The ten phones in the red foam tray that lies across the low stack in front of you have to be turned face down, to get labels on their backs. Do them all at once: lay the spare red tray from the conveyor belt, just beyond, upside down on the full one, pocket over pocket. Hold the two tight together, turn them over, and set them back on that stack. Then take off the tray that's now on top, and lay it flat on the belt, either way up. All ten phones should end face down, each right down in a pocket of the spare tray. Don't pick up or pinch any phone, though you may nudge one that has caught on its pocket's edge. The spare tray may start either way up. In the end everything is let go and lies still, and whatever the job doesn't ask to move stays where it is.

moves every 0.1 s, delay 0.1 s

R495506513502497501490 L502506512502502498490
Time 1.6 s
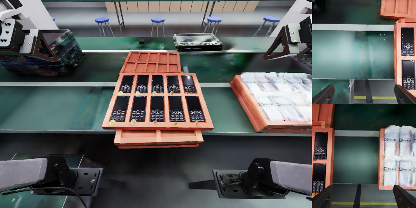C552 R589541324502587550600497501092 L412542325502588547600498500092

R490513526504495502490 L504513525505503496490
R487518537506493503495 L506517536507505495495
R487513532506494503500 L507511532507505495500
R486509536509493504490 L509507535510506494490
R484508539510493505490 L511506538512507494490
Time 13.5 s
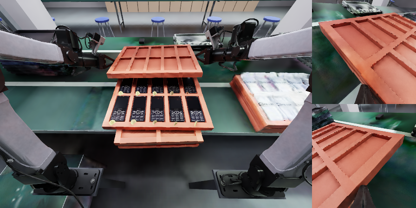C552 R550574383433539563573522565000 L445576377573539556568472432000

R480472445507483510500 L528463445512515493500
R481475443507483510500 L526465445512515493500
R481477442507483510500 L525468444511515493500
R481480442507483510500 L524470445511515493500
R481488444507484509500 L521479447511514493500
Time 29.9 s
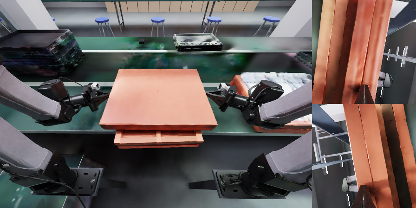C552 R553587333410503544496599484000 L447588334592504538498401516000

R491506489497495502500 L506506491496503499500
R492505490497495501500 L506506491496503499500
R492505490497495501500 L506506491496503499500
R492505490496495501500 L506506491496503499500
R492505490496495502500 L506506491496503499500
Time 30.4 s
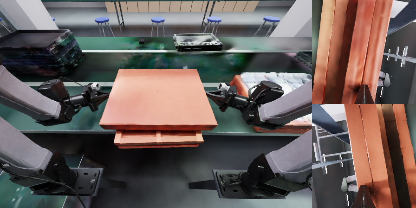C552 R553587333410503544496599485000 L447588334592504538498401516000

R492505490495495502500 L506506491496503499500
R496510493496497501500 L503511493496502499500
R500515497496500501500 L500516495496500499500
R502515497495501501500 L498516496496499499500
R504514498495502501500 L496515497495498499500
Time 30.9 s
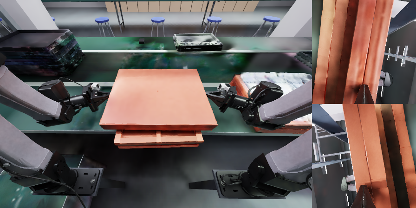C552 R553588333410503543496599484000 L447589333593504538498401515000

R506506501498503500500 L494512498494497499500
R508504504499504500500 L492512499493496498500
R515501506500507500500 L485510501492494498500
R521498509500509499500 L479508503492491498500
R519496511504509497540 L482507503494491500540
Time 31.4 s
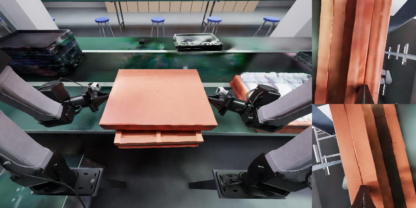C552 R553591331409504542494598479000 L447589333593503537498401513000

R516495514508508495540 L484505507499491502540
R511493515512507493540 L488499511506492505540
R510493516514507491540 L488496512510492506540
R509493517515507491533 L488494513511491507533
R510493519515507491514 L488493514511491507513
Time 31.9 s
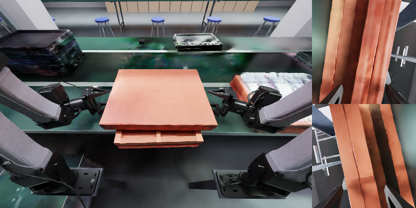C552 R554592331410504544495598481072 L446592332592504538498401516073

R510492520515507491500 L488493515511490507500
R510492520514508491500 L488494516509490507500
R503492519513503493500 L495496514507495505500
R496492518511498495500 L501496513506500503500
R492492517510494497500 L506496513506503502500
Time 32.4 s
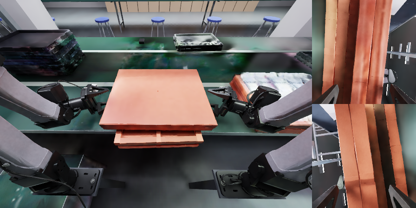C552 R553592331409504542499599489080 L447591331593504537501400509080

R492494514508493498500 L506495513505505501500
R494496512507494499500 L504497512505504501500
R499495512507498498500 L499496512505501501500
R500495513506499498500 L499497512504501501500
R500494513507499498500 L499497513504501501500
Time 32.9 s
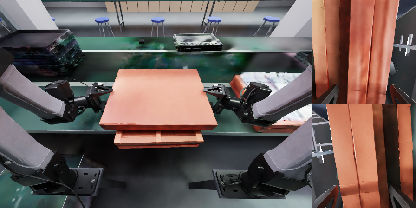C552 R548591331405502531499600491080 L451590331596502527501400507080

R498494514507498498500 L501497514504502501500
R497495513507497499500 L501499513503502500500
R498496513506498499500 L500500512502501500500
R501497514506500499500 L497499512
R503494514507502498500 L495496513503497501500
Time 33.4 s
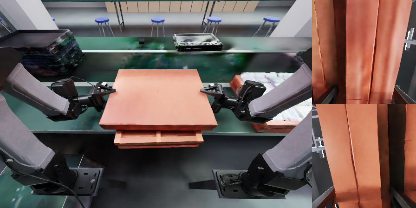C552 R545592330403500523498600491080 L455591330598501519500400507080

R505492514508503498500 L494494514505497501500
R505491514509503498500 L494494514505497501500
R505492514509503498500 L494494514505496501500
R505492514508503498500 L494495514504496501500
R505493513507503498500 L494496512504496501500
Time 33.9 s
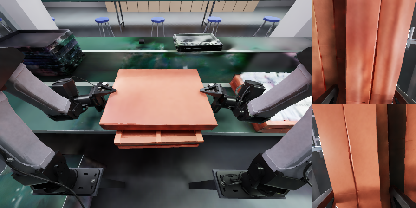C552 R545591331403500522498600493080 L455590331598501518500400505080

R504495510505503498500 L495497509502496501500
R503498507503503498500 L496499506501497501500
R503500504501503499500 L497500505
R502500504501503499500 L497500505
R502500503 L497501504
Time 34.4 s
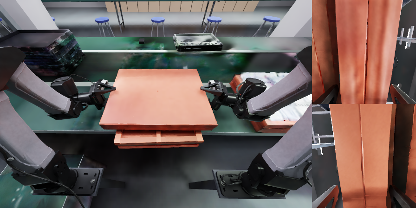C552 R546590333403500522499600498080 L454590333598501518500400503080

R501500503 L498501503
L499500502
L499499502
R500498500 L500497501
R500498500 L500497501
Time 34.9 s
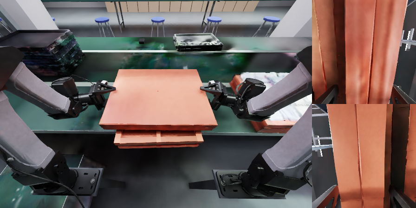C552 R546590334403501524500600497080 L454591333598501520501400505080

L500498500
hold
hold
hold
R500499499500500500494 L500500499500500500494
R500499499500500500494 L500500499500500500494
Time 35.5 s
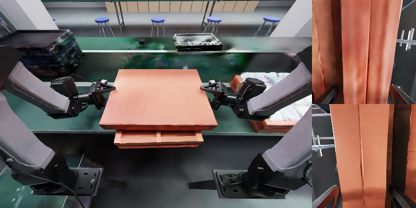C552 R546590334403501525500600498078 L454590334598502521501400504077

R500499499500500500488 L500500499500500500488
R500500499499500500488 L500500500500500500488
R500501499499500500488 L500500499500500500488
R500501499499500500488 L500500499500500500488
R500501500499500500488 L500500499500500500488
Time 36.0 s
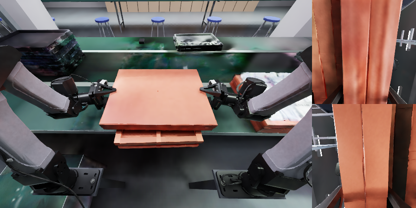C552 R546590334403501525500600498059 L454590334598502521501400504058

R500501500500500500488 L500500500500500500488
R500498499502499500488 L500500499500500500488
R500498499502499500488 L500500499500500500488
R500497499502499500488 L500500499500501500488
R500497499503499500488 L500499499500501500488
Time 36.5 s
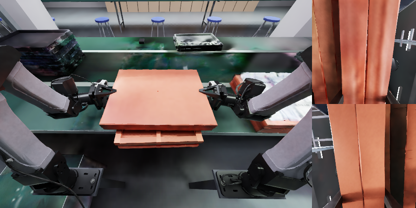C552 R546591334403501525500600495047 L454590334598502521501400504047

R500497499503499500488 L500499499500501500488
R500497499503499500494 L500499499500501500494
R500497499503499500494 L500499500500501500494
R500487500503499500494 L500489500501501500494
R500477500503499500504 L500479500501501500504
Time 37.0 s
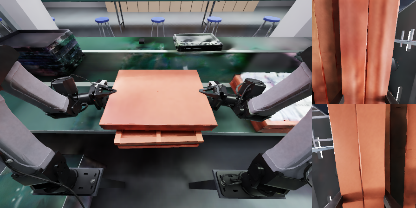C552 R546591333403501525500600495046 L454590333598502521501400504047

R500462501503499500500 L500463501
R500447502503499500500 L500450502
R500441508507498498500 L500444509505501501500
R500441514511498497500 L501444515509502501500
R501450521517497495500 L501453521515502503500
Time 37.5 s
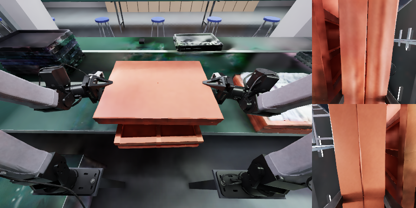C552 R545577334403500525500600499046 L453576334598502522502400501047

R502458523522498494500 L502461523522503504500
R502463524527498493500 L502466522527503506500
R502463523531498492500 L502465522533504507500
R502462524535499492500 L502465522536505507500
R502463525537500491500 L502466522537504507500
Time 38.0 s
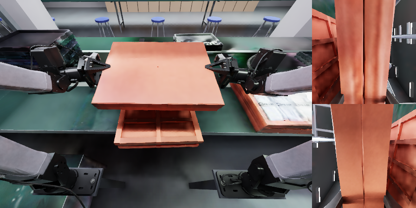C552 R545564342402500521504598518046 L453563343598502521506402482047

R502465526538501491500 L502470522537504507500
R502469528537502491500 L502474523536503507500
R502472529537502491500 L502476525536502507500
R502474529537503492500 L502476525537501507500
R502476528537503492500 L502477525537501507500
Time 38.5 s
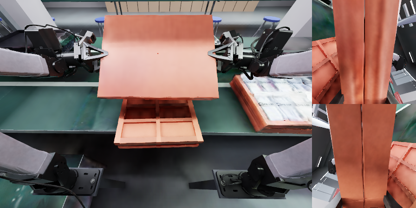C552 R545553349401499517508585551046 L454553349599501516509414449048

R501477527537504492500 L502478525537500507500
R501479526537505492500 L501479524537499507500
R502479525537505492500 L502480523537499507500
R502481524537505492500 L502481522538498507500
R503483524537505492500 L502483522538498507500
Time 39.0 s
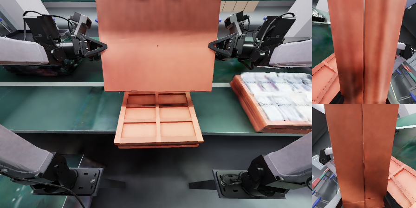C552 R545547354401499515511561578046 L453547354599500512510438422048

R503486522536505492500 L502485521537497507500
R503489520536506492500 L502487520537497507500
R503491518536506492500 L502489518536497507500
R503493517535506492500 L502491517536497507500
R503496516535506492500 L502494515536497507500
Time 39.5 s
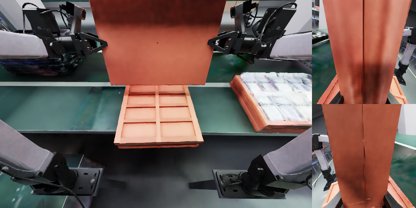C552 R545543357401498514513528595047 L453544357599501511511470405048

R503498514535506492500 L502496514536497507500
R503501512534506492500 L502499512535497507500
R503503511534506493500 L502500511535496507500
R503506509533506493500 L502503508535496507500
R503509507533506493500 L502506506535496507500
